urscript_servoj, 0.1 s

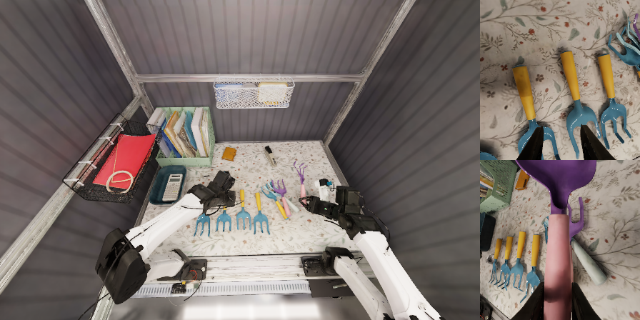R joints -6 44 31 -35 -31 18, 235 -233 138, 61 48 -63, 5 -82 -57, 24. L joints -37 77 56 -41 -2 -27, 262 106 124, 38 -27 -89, -19 -96 22, 39. Camera -50 59 796, 63 -1 -78, -2 -100 -1
servoj([-0.0966, 0.7667, 0.5428, -0.6055, -0.5494, 0.3103]) # right
rq_move(189) # right
servoj([-0.6496, 1.3497, 0.9853, -0.7102, -0.0309, -0.4783]) # left
rq_move(148) # left

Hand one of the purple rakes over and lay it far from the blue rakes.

servoj([0.1223, 0.7262, 0.4659, -0.2128, -0.7450, 0.7822]) # right
rq_move(245) # right
servoj([-0.6358, 1.1652, 0.8375, -0.4927, 0.1291, 0.0162]) # left
rq_move(146) # left
